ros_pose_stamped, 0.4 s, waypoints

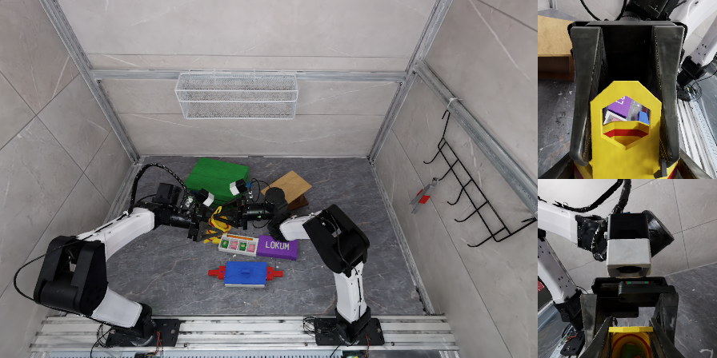R 290 93 208, -10 99 7, 93 12 -35, 29. L 275 95 166, 0 -94 -34, -93 -13 34, 67. Camera -138 -54 877, 65 -1 -76, -1 -100 1
right_pose: {position: {x: 0.2905, y: 0.0930, z: 0.2084}, orientation: {x: -0.538, y: -0.416, z: -0.386, w: 0.623}}
right_gripper: {position: 0.0293}
left_pose: {position: {x: 0.2747, y: 0.0952, z: 0.1658}, orientation: {x: 0.676, y: -0.460, z: 0.325, w: 0.474}}
left_gripper: {position: 0.0674}

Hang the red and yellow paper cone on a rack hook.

right_pose: {position: {x: 0.2906, y: 0.0930, z: 0.2085}, orientation: {x: -0.536, y: -0.418, z: -0.387, w: 0.624}}
right_gripper: {position: 0.0232}
left_pose: {position: {x: 0.2742, y: 0.0949, z: 0.1633}, orientation: {x: 0.679, y: -0.461, z: 0.321, w: 0.474}}
left_gripper: {position: 0.0599}
